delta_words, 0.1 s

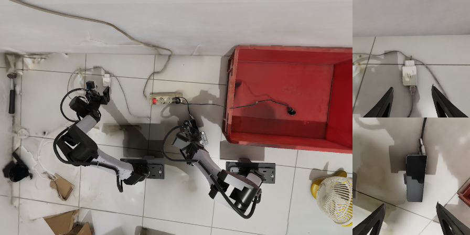R -45 1095 -195, -7 99 11, 93 3 35, 81. L -537 1120 62, 6 66 75, 100 -1 -7, 62. Camera 1201, -12 99 -8, 99 12 0

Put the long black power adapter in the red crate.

R right 8 down 7 near 1 tipright 2 open 1 L right 0 tipaway 0 close 1
